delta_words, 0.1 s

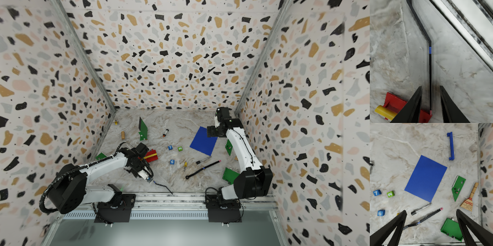R 219 657 470, 0 90 44, 100 -1 1, 93. L -212 837 279, 26 96 -7, -68 13 -72, 34. Camera 872, 3 76 64, 100 -4 0

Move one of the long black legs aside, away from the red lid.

R right 0 L right 1 down 8 away 4 tipaway 1 ccw 1 tipleft 1 open 1
